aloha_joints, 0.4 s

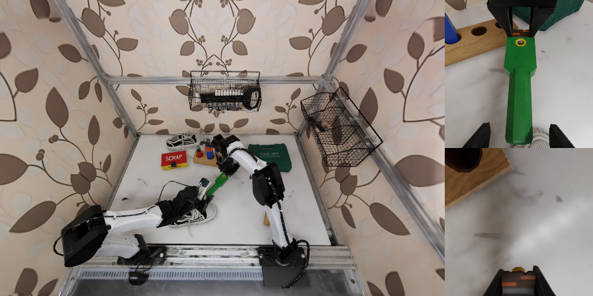R joints 33 127 114 -77 1 73, 366 -71 102, 1 0 -100, -65 -76 0, 30. L joints -54 77 30 11 -12 -7, 245 28 115, 64 -53 -56, -64 -77 -1, 56. Camera -123 -57 912, 63 1 -77, 1 -100 -1
[-0.946, 1.340, 0.528, 0.194, -0.214, -0.128, 0.61, 0.568, 2.223, 1.992, -1.337, 0.019, 1.275, 0.32]

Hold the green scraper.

[-0.932, 1.489, 0.528, 0.376, -0.207, -0.108, 0.61, 0.568, 2.223, 1.992, -1.337, 0.019, 1.275, 0.00]
